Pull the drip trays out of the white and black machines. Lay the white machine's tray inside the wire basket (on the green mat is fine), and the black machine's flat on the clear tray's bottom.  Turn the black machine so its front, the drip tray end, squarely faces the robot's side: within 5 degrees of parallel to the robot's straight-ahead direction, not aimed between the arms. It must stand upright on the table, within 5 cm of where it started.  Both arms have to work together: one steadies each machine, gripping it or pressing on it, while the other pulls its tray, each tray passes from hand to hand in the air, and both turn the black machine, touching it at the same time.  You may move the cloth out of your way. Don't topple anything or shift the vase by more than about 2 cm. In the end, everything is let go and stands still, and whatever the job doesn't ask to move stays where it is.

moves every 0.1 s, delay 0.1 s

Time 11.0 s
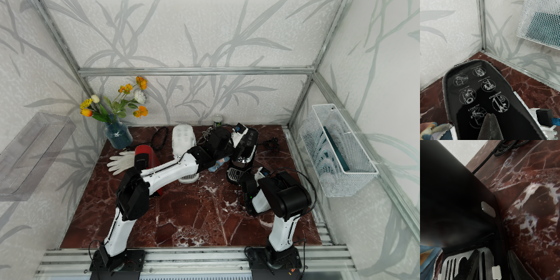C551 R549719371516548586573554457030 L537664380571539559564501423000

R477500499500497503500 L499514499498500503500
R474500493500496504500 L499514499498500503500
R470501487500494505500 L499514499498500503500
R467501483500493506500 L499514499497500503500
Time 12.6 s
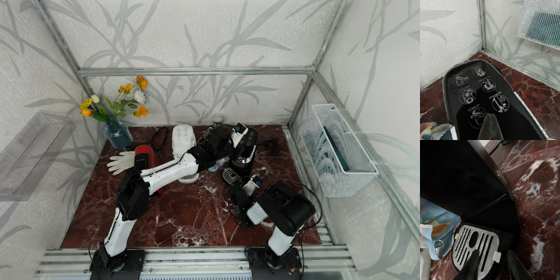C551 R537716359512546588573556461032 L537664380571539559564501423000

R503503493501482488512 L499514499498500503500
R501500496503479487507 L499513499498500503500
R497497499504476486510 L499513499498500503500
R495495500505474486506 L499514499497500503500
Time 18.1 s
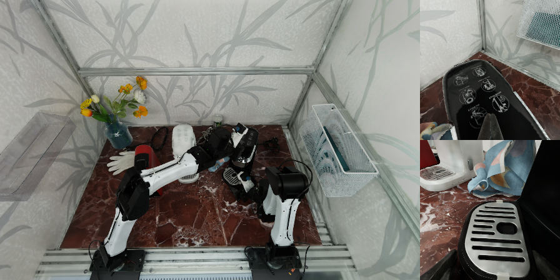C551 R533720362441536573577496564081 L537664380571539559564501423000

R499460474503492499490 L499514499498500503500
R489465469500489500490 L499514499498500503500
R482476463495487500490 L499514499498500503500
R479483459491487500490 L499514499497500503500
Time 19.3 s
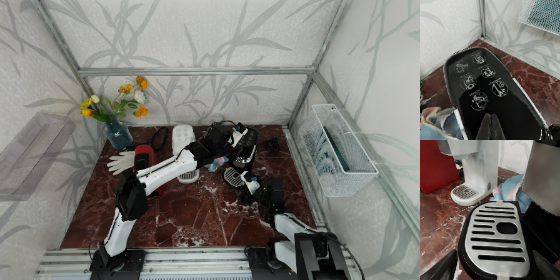C551 R530698349436536568571495570081 L532665376566552554563502422006

R485483488502493500490 L482448486520509495500
R485483488500494500490 L480445485524512493506
R484484487500493501490 L482444488525511492506
R482479487500493501490 L481439490528512491511
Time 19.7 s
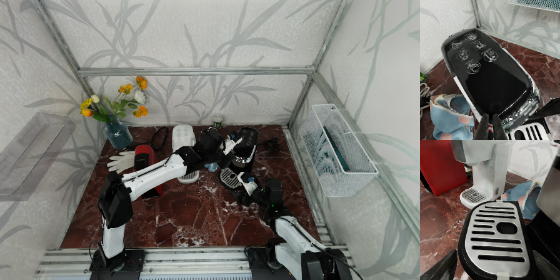C551 R526693346433535565568493573081 L523667367565558550554511417008

R482478487499492501490 L483427491532514487507
R485483488499493500490 L491416497531511483500
R491488492500495501490 L504405507529508478500
R495498494499497500490 L515404515527504475500
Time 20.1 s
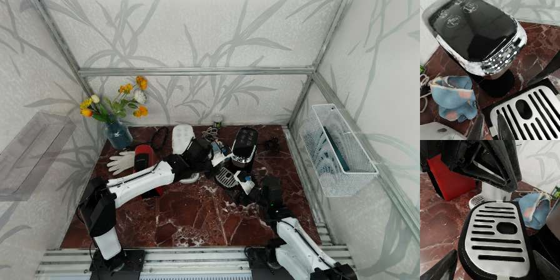C551 R522687343430535562564493576081 L513673360564563545542521412017

R496500495499497500490 L516414515523503476500
R495497496501496501490 L515417515521502477500
R495495497502496501490 L514419515521501477500
R495494497502496501490 L514421515520501477500
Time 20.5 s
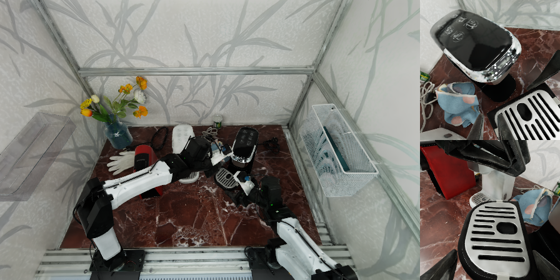C551 R522688343430537562565495576081 L514670360566559546540524411017

R495494497502496501490 L513427514518500479500
R494492496502496501490 L509441509517502483500
R488481494502494501490 L496457498519506489507
R483472491502493500490 L483472488521509495507
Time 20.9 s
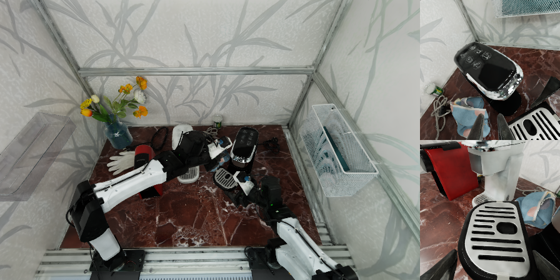C551 R521686342428536560562495578081 L514655361573546551542529414018

R484474492501493500490 L481483487519509498500
R484474492499493500490 L481484485520510499507
R485477493496493499490 L481485484521511500507
R485479493496493498490 L483490485519511501500
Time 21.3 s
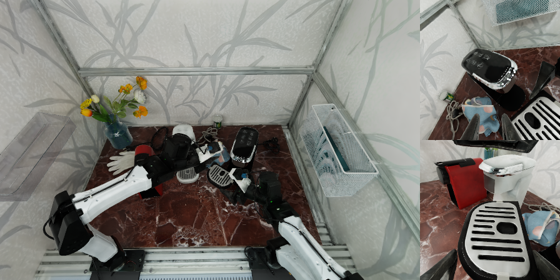C551 R515675340423532555555492583081 L506651356577540550533542415027

R484475494497492499490 L482489485519511501508
R483475494496491498490 L482489484520511501508
R482474495496490498490 L481493483519511501500
R481471495497488498490 L481492483519511501507
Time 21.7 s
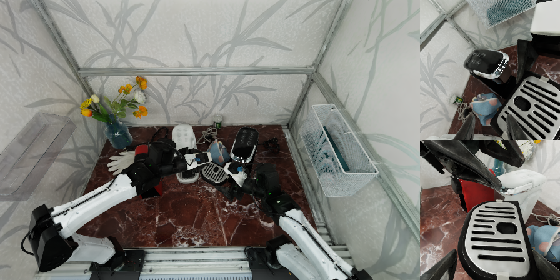C551 R510665339419532548549493587081 L498649350580537548524553419036

R481470494498488498490 L482492484518511502507
R481471493497487498490 L482494483518511502500
R486481493497490498490 L489499488514509502500
R492490495498494499490 L486505485513510504507
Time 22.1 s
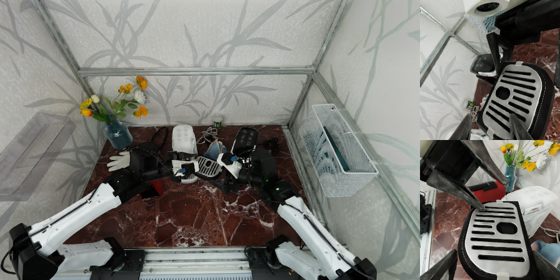C551 R502652338413534537537494593081 L488644343584530545514569429043

R497497496500497499490 L484511485512510506507
R499499497 L481513484512510507500
R499497499 L488512488509508505500
L492507490508508504507
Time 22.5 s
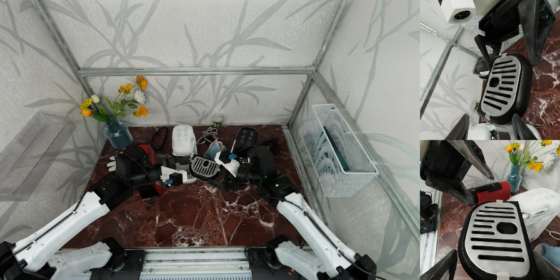C551 R501651337412535533534495594081 L481643337586529542505577437049

L494507492507507503507
L493507493507506503500
L495506493507506502500
L497506495506505501500
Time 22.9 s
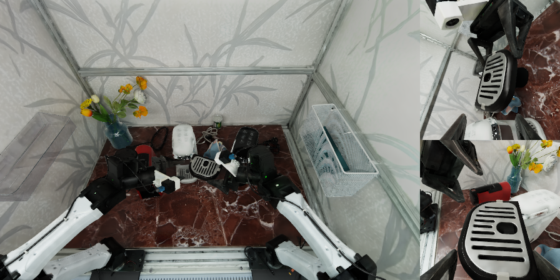C551 R501651337412535533533494594081 L477643334587530539498582442055

L498507497505505501500
L498507498504504501500
L498506499504504501500
L498505499504504501500
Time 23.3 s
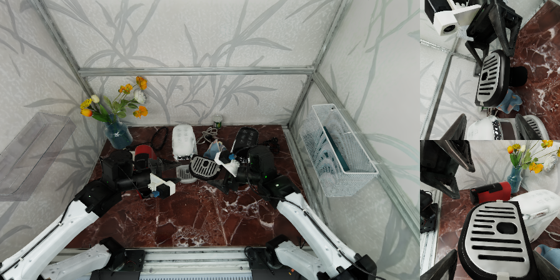C551 R501651337412535533533494594081 L475643331588530537494584446055

L501506501503503500500
L503506502
L505506503
L505506504
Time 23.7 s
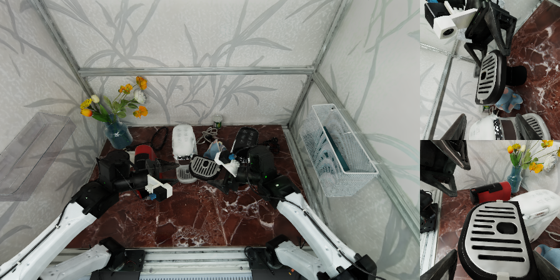C551 R501651337412535533533494594081 L473643330588530536492585448055

L505506505
L505505505
L504503505
L504499505
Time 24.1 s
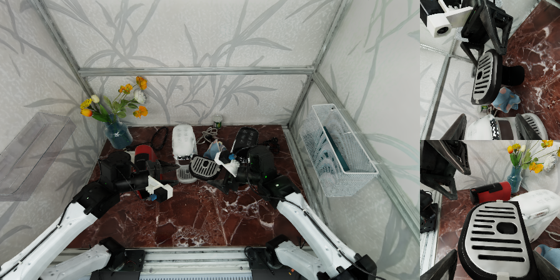C551 R501651337412535533533494594081 L473645330588531535491585447055

L503496504
L502496503
L501497501
hold
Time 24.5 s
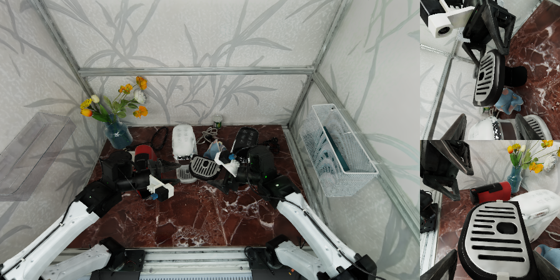C551 R501651337412535533533494594081 L474644331589529536492586449055

hold
hold
hold
L502504503507501499500
L504507506514503498500
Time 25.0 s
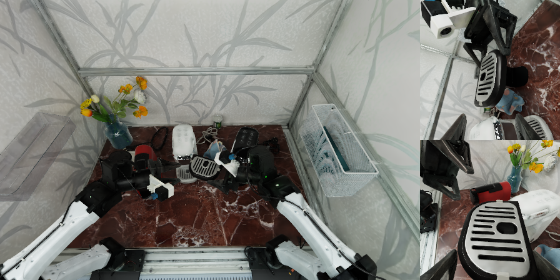C551 R501651337412535533533494594081 L474644331589528536493586450055

L505509508521504497500
L506503509527505495500
L506497510530505494500
L506494511532506493500
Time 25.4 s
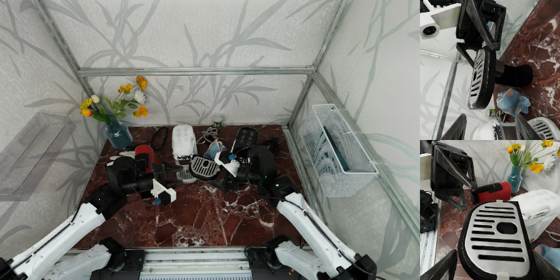C551 R501651337412535533533494594081 L476651333591522536493592462055

L508492511531505494500
L510492510530505494500
L515489509525504495500
L517488508519502496500
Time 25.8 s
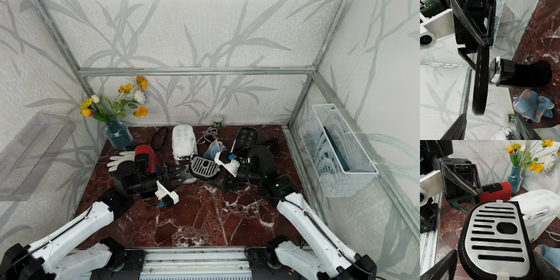C551 R501651337412535533533494594081 L478653336593511535495598482055

L516487507514501497500
L514488505510500497500
L511488507508498498500
L510488508506497498500
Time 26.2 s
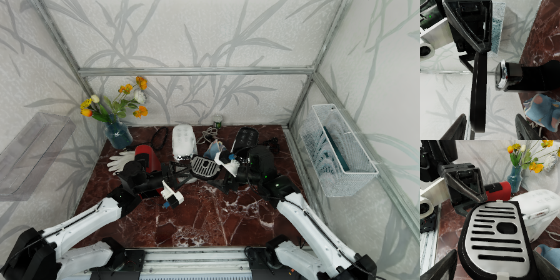C551 R501651337412535533533494594081 L483654337595505531497600493055

L509487509506497499500
L508487510505496499500
L509489510505496499500
L507490509504496499500
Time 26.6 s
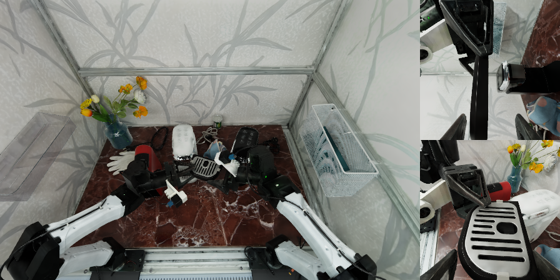C551 R501651337412535533533494594081 L486653338595504531498600495055

L505491508504497499460
L502490507504497499460
L501490506504497499463
R500497501 L500497506502497501484
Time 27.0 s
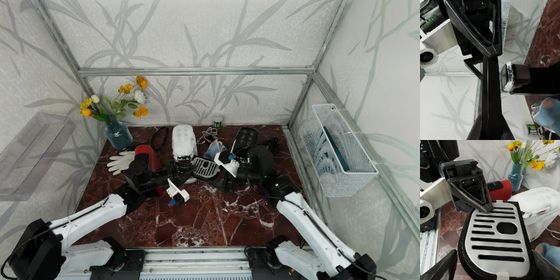C551 R501652337412536532533495594081 L488651339595502531499600498017

R500497501 L500497506501497500485
R500497501 L500497506501497500485
R500498501 L500498505501497500485
R500498500 L500498505500497500490
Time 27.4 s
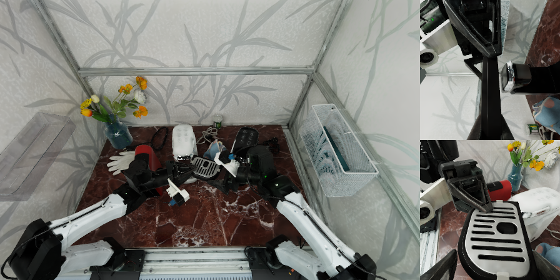C551 R501651337412536533533495594081 L488651339595501531499600499016

L500499505
L500500504
L500501504
L500502503
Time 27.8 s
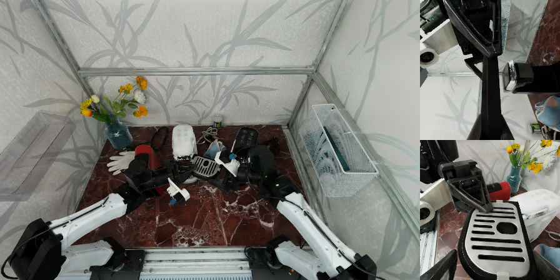C551 R501651337412535533534494594081 L488650339595501532499600500016

L499502503
L499502503
L499502503
L499502503
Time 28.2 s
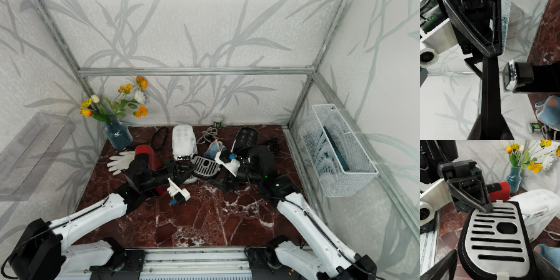C551 R501651337412535534534494594081 L488650339595501532499600500016

L499502502
L499502502
L499502502
L499502502
R499501499500499500516 L499502502
R499501499500499500516 L499502502
R499501499499499500512 L499502502
R501502500 L500499497
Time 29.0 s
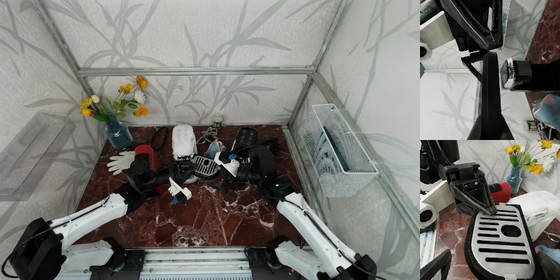C551 R501650337412534533533493594096 L488651341594502535499600497016

R501502499 L500498496502503500490
R501502499 L500498496502503500490
R501502499 L500498496502503500490
R501502499 L500498496502503500490
R501502499 L486496502502499500490
R501502500 L472493508502496500490
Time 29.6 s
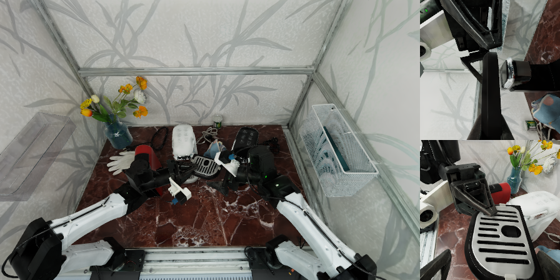C551 R501650337412534533532493594096 L488651341594502534499600497016

R501502500 L460491512502492500490
R501503500 L468491510503493500490
R501503500 L468489510501490499490
R501504500 L467487511499488499490
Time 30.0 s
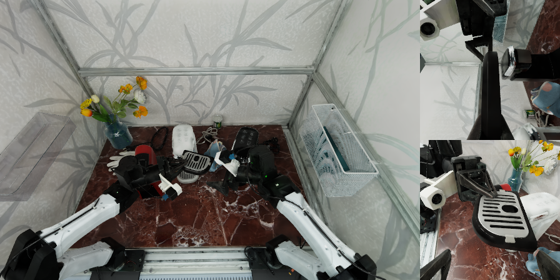C551 R501650336411534532531493595096 L478649345591503541498600497016

R501503502 L468485507498489499490
R501501503 L467478505497488498490
R501501504 L468474505496487498490
R501501503 L471473505496488498490
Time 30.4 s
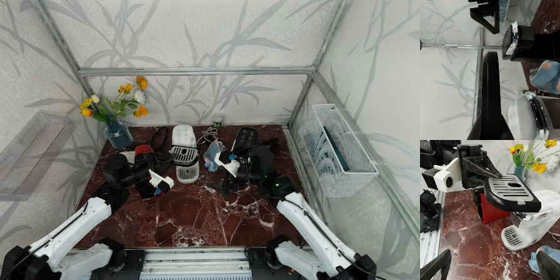C551 R501651336411534531531495595096 L467646350584505554499600493016

R498501507501503499495 L470472505495487497490
R496501510500504499496 L469474506493486497490
R494500511500504499500 L471478505493486497490
R493498516500505499493 L469477505494486497490
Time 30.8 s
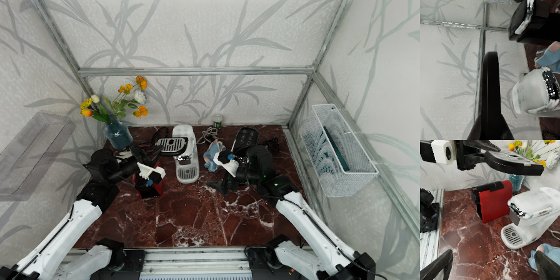C551 R500652337413537532533496594092 L456638354574507567502599488016

R491494519501506499493 L468477505493485497490
R491493519502506499500 L470479504494486497490
R489494521501507499490 L469477502494486497490
R488494524501508499490 L467478500494485496490
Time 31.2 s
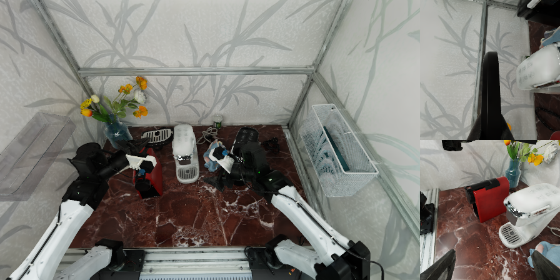C551 R497653341415540534537498593083 L445631357561511579506598482016

R489494523501507499495 L470480499495487497490
R488495526501508498489 L469481498496486496490
R486495529500510498489 L466482496495485495490
R486494527501509498493 L470483496496487495490
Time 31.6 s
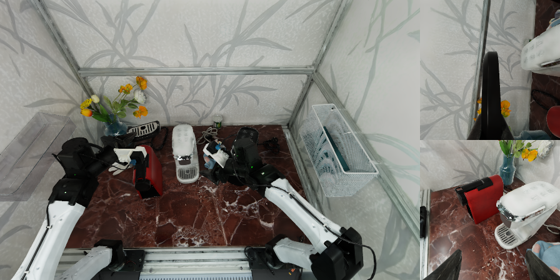C551 R493654347419544538542499591068 L434626359546515587511597477016

R485496530500510498486 L468482494497487495490
R484496533499512497486 L467483492496486495490
R485496531499511498493 L472485492497488495490
R483498534498512497485 L471485491497487494490
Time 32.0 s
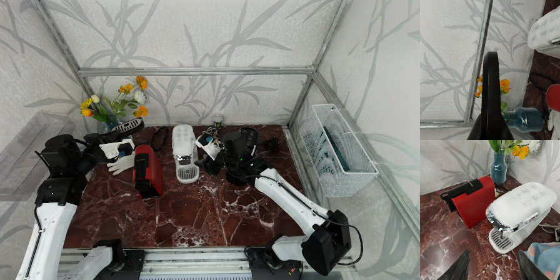C551 R487653355424547544549499587052 L421622359530519593519595474016

R483502536497513496485 L468488490497487493490
R484501533497512496491 L471490491497488494490
R484504534496513495482 L471489491498488494490
R484505535495514494482 L472489491498489494490
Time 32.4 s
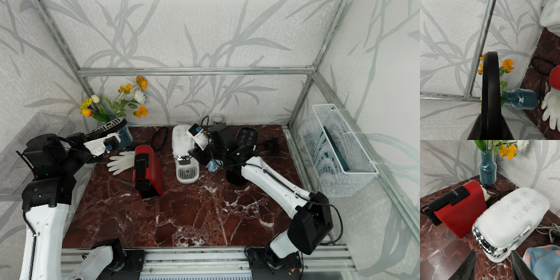C551 R481653365430551550558500581033 L409620357514523596528592474016

R482504536496514495491 L471490492498488494490
R482507537495514494480 L472490492498488494490
R483509537494515493480 L474491492498489494490
R482508539494516493494 L471490492498489494490
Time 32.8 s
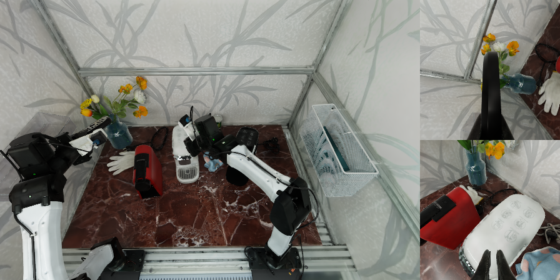C551 R473653376438556555567501574003 L397618355500527596537589475016

R489509527495512494500 L481491494499493496490
R499512513496508495500 L480491494498492495490
R506511503496505496500 L476491493498490495490
R505506502498503497500 L473490493499489495490
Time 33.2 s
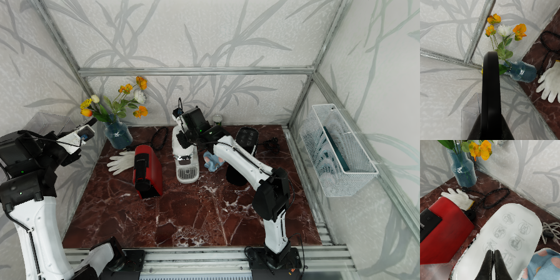C551 R468655384447561558574501567000 L387616353488532594545586477016

R502503503 L470490493498487495490
R501502503 L468491493497487494490
R500503503 L472490494498488495490
R500504502 L469491493498487495490
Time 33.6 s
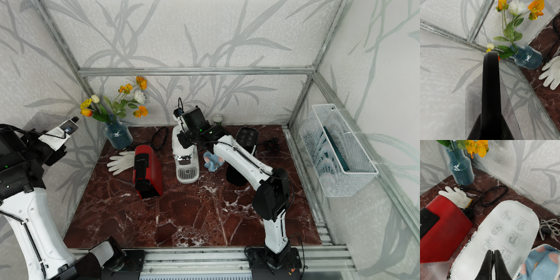C551 R469655384449562559575500566000 L375614350474537589553583481016

R500504502 L469492492497487494490
L471491493498488495490
L469494494498487494490
L468497493497487493490
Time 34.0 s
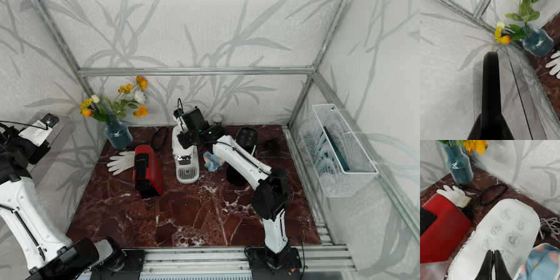C551 R469656384449563559576500566000 L364612348463541583558580486016

L473496494498489494490
L475506496498492490490
L481515498498495487490
L485515500499497488490
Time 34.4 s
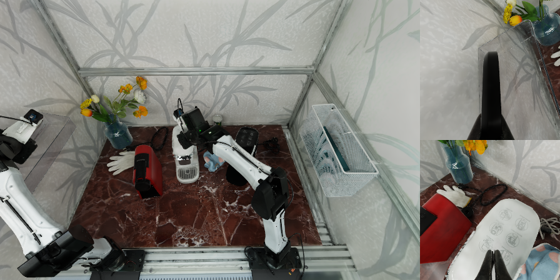C551 R469656384449563559576500566000 L351613345454550573567574492016

L493516504500500488490
L500513506502503490490
L502509506503504491490
L502508507504505492490
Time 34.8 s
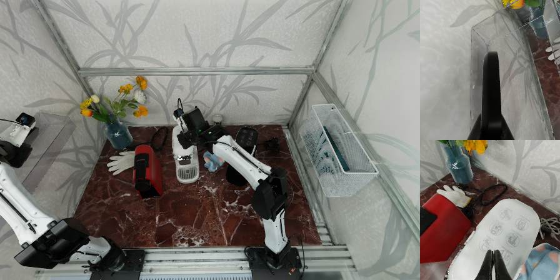C551 R469656384449563559576500566000 L346620344455558568575566493016

L502508508503505493490
L504508509503505495490
L506508509503505496490
L507509508504505497490
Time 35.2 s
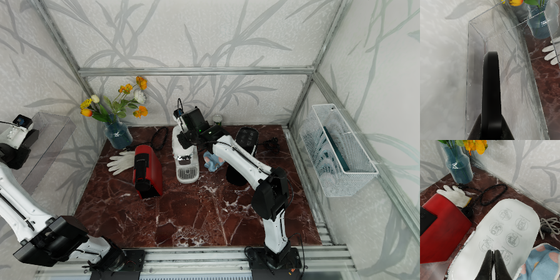C551 R469656384449563559576500566000 L345623343458561567579562493016

L507507508505505499490
L508506506504505499490
L508505506503504498490
L508504506502504498490
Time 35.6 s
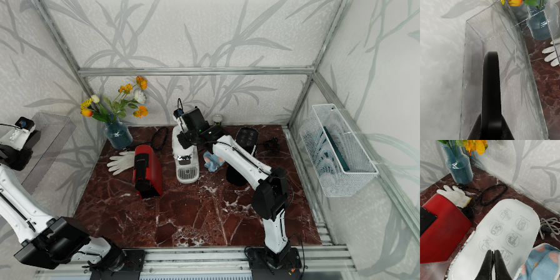C551 R469656384449563559576500566000 L344624344458559569578562494016

L508504505502504498490
L508504505502504498490
L508504505501504498490
L508504504501504497490
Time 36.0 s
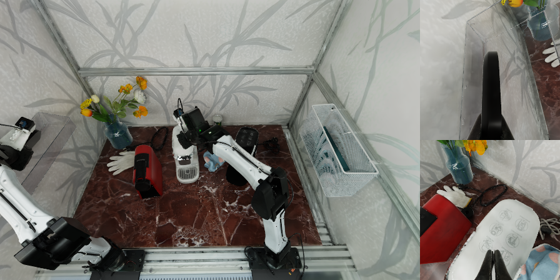C551 R469656385449563559576500566000 L344624344458558570578562495016

L507503504501504497490
L505503502500503498490
L504503501
L502502500
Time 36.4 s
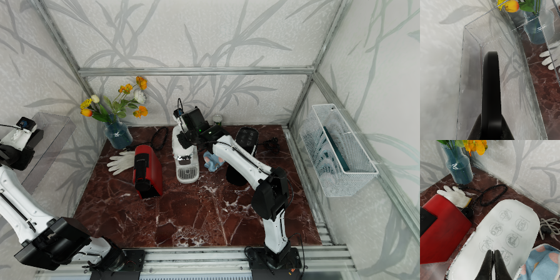C551 R469656385449563559576500566000 L346625345461558572579561493016

L501502499
L500502499
L500502499
L501502499
L501502499
L500502499
L500502498
L500502499
L501502499
L501502499499500499514
L500502499499499499514
L500502499499499499512
